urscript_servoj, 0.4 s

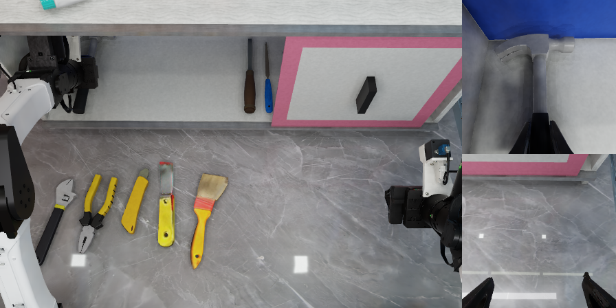R joints -14 57 38 -36 -8 -12, 262 -345 121, 57 0 -82, 0 -100 0, 92. L joints 4 127 94 -11 6 2, 587 330 75, 69 -5 -72, -4 -100 3, 21. Camera -1 -9 879, 42 1 -91, 0 -100 -1
servoj([-0.2440, 0.9881, 0.6623, -0.6266, -0.1382, -0.2102]) # right
rq_move(9) # right
servoj([0.0633, 2.2095, 1.6490, -0.2005, 0.0994, 0.0413]) # left
rq_move(199) # left

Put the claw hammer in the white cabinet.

rq_move(7) # right
servoj([0.0635, 2.2424, 1.6516, -0.1553, 0.0592, 0.0355]) # left
rq_move(250) # left
